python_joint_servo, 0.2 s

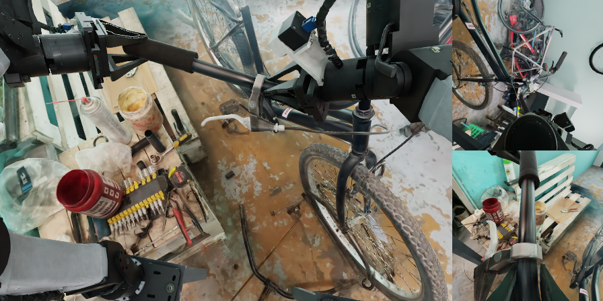R joints 16 92 69 -28 -52 -45, 337 3 455, 15 87 -48, 99 -17 0, 25. L joints 25 90 72 -45 64 -42, 371 236 483, 56 -73 -39, 41 -17 90, 35. Camera 58 2 827, 38 14 -91, 18 -98 -8
right.servo_j([0.272, 1.601, 1.201, -0.493, -0.913, -0.782])
right.gripper.move(0.025)
left.servo_j([0.433, 1.571, 1.259, -0.785, 1.114, -0.738])
left.gripper.move(0.035)

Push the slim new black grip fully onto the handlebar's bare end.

right.gripper.move(0.000)
left.servo_j([0.415, 1.555, 1.212, -0.717, 1.114, -0.794])
left.gripper.move(0.000)
